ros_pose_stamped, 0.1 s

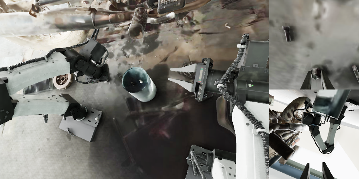R 198 -100 244, -3 99 -14, -94 -7 -32, 22. L 183 242 14, 6 5 -100, 42 -91 -2, 17. Camera 49 -192 712, 16 37 -92, 33 -90 -30
right_pose: {position: {x: 0.1981, y: -0.0999, z: 0.2441}, orientation: {x: -0.620, y: 0.428, z: 0.390, w: 0.530}}
right_gripper: {position: 0.0219}
left_pose: {position: {x: 0.1832, y: 0.2422, z: 0.0143}, orientation: {x: -0.976, y: -0.213, z: -0.035, w: 0.020}}
left_gripper: {position: 0.0175}

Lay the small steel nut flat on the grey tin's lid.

right_pose: {position: {x: 0.1982, y: -0.0999, z: 0.2440}, orientation: {x: -0.620, y: 0.428, z: 0.390, w: 0.530}}
right_gripper: {position: 0.0221}
left_pose: {position: {x: 0.1817, y: 0.2402, z: 0.0215}, orientation: {x: -0.976, y: -0.214, z: -0.042, w: 0.019}}
left_gripper: {position: 0.0000}
